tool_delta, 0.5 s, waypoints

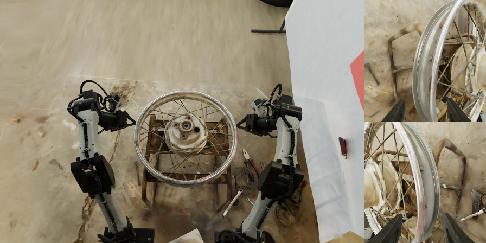R 264 854 448, -61 75 25, 77 63 1, 54. L -232 854 464, 62 75 23, 78 -62 -6, 53. Camera 1316, 0 87 49, 100 0 0

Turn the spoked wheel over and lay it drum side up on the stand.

R493497512501494500499 L492509514501492499499
